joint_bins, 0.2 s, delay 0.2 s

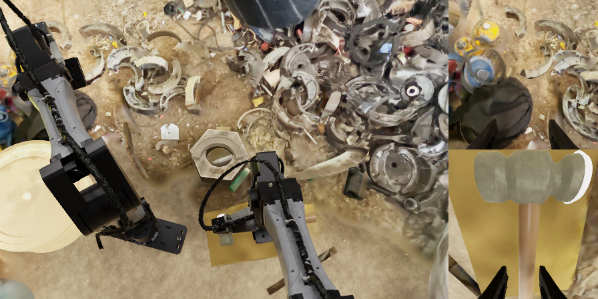R joints 22 91 59 -58 -1 -93, 180 -10 62, -2 0 -100, 66 75 -1, 36. L joints 46 80 63 -36 6 10, 136 550 178, 29 55 -78, 86 -50 -3, 56. Camera -5 -50 928, 29 24 -93, 64 -77 0

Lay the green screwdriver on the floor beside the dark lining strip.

127 138 140 135 129 186 99 128 128 128 128 128 128 153
